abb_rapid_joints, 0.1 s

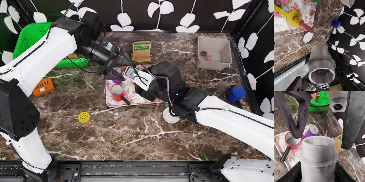R joints 43 82 51 -2 5 -30, 322 -22 184, 66 51 -55, 75 -49 45, 49. L joints -25 111 101 -68 53 -42, 329 26 220, -19 -80 -58, 33 -60 72, 65. Camera -3 -2 719, 45 -1 -89, 0 -100 1
T_ROB_R: MoveAbsJ [43.4,82.3,51.1,-2.3,4.9,-30.0], vmax, fine, tool0;
T_ROB_R: g_MoveTo 48.9;
T_ROB_L: MoveAbsJ [-25.2,111.0,101.5,-67.5,52.7,-42.0], vmax, fine, tool0;
T_ROB_L: g_MoveTo 64.8;

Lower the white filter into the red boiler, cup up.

T_ROB_R: g_MoveTo 36.0;
T_ROB_L: MoveAbsJ [-26.4,111.1,100.2,-64.0,52.0,-43.6], vmax, fine, tool0;
T_ROB_L: g_MoveTo 65.5;
